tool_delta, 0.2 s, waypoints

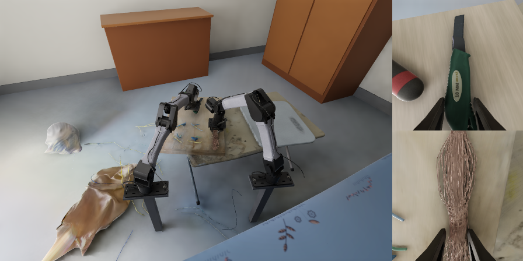R 123 836 889, -5 98 20, 100 6 -5, 32. L -3 823 1119, 24 77 60, 95 -6 -30, 41. Camera 853, 0 68 73, 100 0 0

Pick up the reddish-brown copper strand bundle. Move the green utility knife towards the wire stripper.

R506497500502503500468 L495505506497500500459
